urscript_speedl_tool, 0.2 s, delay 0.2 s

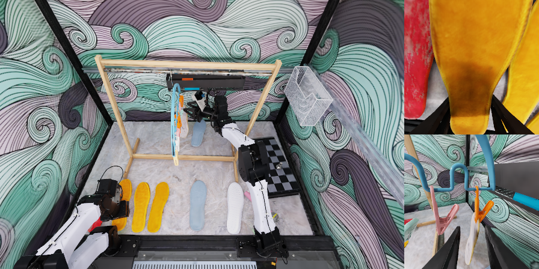R -76 586 690, -91 1 41, 41 -6 91, 39. L -381 859 261, -4 99 16, 98 1 21, 61. Camera 877, 0 76 65, 100 1 0

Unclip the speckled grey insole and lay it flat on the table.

speedl(in_tool([0.000, 0.000, 0.000, 0.00, 0.00, 0.00]), a=5) # right
rq_move(146) # right
speedl(in_tool([0.068, 0.009, -0.092, -0.09, 0.55, 0.01]), a=5) # left
rq_move(49) # left
